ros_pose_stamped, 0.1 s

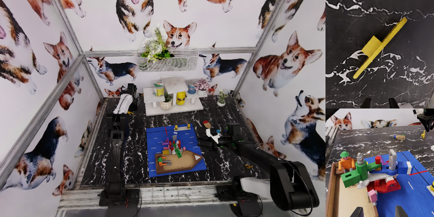R 226 -132 158, 18 95 -24, 98 -19 0, 31. L 580 291 65, 37 12 -92, 91 17 38, 20. Camera -145 74 863, 66 -1 -75, -3 -100 -2
right_pose: {position: {x: 0.2264, y: -0.1316, z: 0.1581}, orientation: {x: -0.605, y: -0.501, z: -0.477, w: 0.394}}
right_gripper: {position: 0.0315}
left_pose: {position: {x: 0.5803, y: 0.2914, z: 0.0651}, orientation: {x: 0.623, y: 0.757, z: 0.165, w: 0.108}}
left_gripper: {position: 0.0195}

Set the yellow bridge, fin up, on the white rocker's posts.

right_pose: {position: {x: 0.2267, y: -0.1317, z: 0.1583}, orientation: {x: -0.605, y: -0.502, z: -0.477, w: 0.393}}
right_gripper: {position: 0.0316}
left_pose: {position: {x: 0.5787, y: 0.2909, z: 0.0538}, orientation: {x: 0.624, y: 0.759, z: 0.159, w: 0.099}}
left_gripper: {position: 0.0200}
